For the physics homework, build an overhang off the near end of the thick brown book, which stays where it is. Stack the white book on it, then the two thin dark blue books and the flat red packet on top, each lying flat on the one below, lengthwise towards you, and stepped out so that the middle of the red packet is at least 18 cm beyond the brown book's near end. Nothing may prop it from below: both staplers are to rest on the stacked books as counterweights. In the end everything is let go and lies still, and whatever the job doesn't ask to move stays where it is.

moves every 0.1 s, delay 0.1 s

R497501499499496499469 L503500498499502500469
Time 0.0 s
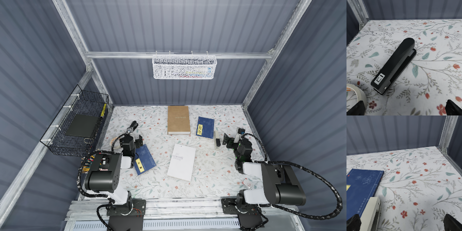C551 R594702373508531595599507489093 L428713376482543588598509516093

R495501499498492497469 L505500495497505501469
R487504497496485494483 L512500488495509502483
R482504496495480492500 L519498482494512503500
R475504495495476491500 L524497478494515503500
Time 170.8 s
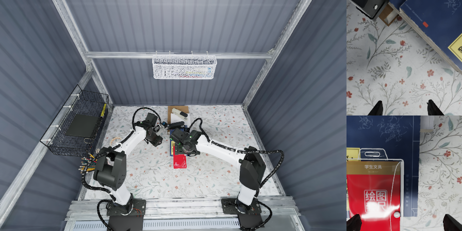C551 R519701345502595532600498500092 L473706364525594523570499429051

R527486501502499502500
R521487502503499502500
R519488501503498502500
R517489501502498502500
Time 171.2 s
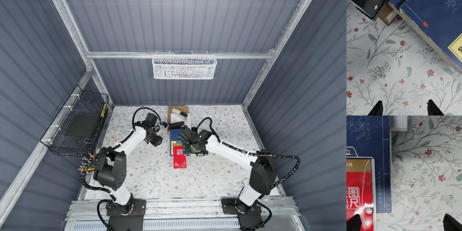C551 R529699345503595531600497500092 L473706364525594523570499429051

R513489502502499502500
R509490502502499503500
R507491501502499502500
R507492500502499502500
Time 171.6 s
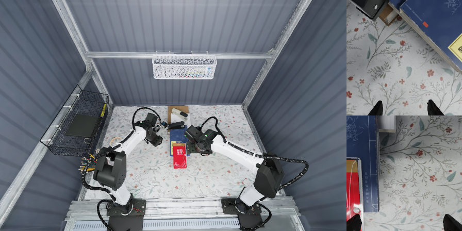C551 R534698345503595531600497501092 L473706364525594523570499429051

R507491501503499502500
R507491501503499502500
R506490502503500503500
R503490502503500503500
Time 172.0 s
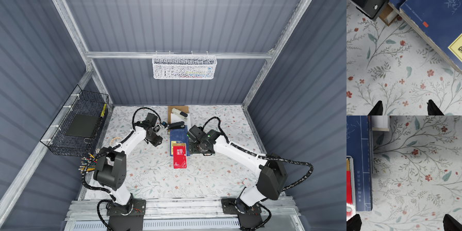C551 R537698345503595531600497501092 L473706364525594523570499429051

R501491502502500503500
R499492501502499502500
R499493501
R498493501502500502500
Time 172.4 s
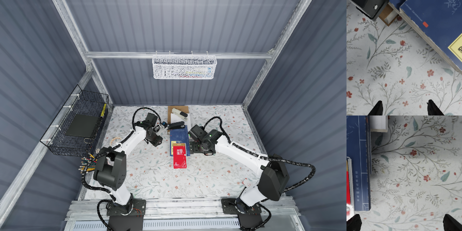C551 R538698345502595532600497501092 L473706364525594523570499429051

R498493501502500502500
R499493501
R499494501
R499496501
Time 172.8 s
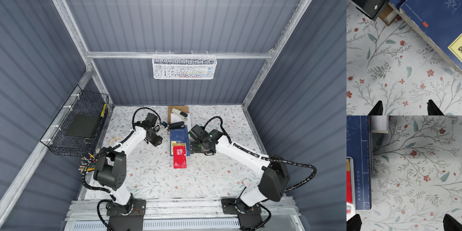C551 R538697345501595532600498502092 L473706364525594523570499429051

R498498501
R498499501
R499499501
R499499501
R499499501
hold
hold
R499499501
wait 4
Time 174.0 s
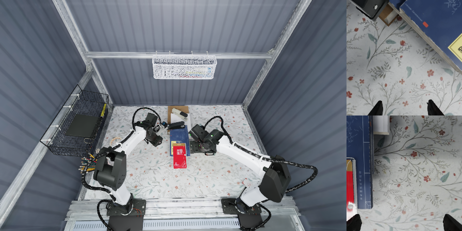C551 R537696345501594533600499502092 L473706364525594523570499429051

hold
hold
hold
hold
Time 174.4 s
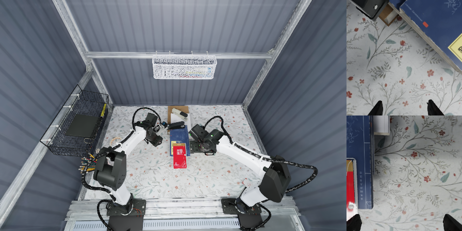C551 R537696345501594533600499502092 L473706364525594523570499429051

hold
hold
hold
hold
